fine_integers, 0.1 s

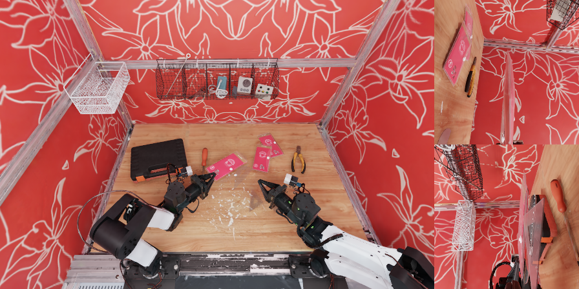R 251 -109 180, 79 61 -7, -6 -4 -100, 0. L 300 79 150, 69 -72 -4, 8 2 100, 9. Camera -133 58 875, 64 0 -77, 0 -100 -1
25087,-10893,18001,-15113,7544,-6860,0,30000,7938,14963,14980,6629,5274,880

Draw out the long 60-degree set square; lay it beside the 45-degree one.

25040,-11028,17122,-15405,7721,-6774,0,29892,7651,15430,14886,6492,5184,508
